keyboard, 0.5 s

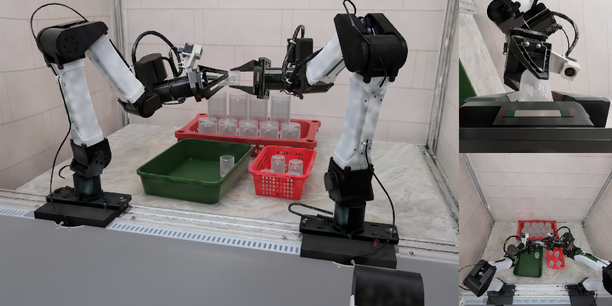R 14 198 1163, -94 5 33, 4 -96 26, 40. L -14 196 1166, 97 -23 5, 7 51 86, 40. Camera 489, 0 33 94, 100 0 0

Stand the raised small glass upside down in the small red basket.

R> d10 r4 s4 i1 x11 L> a15 f9 s1 k1 e1 j1 z27
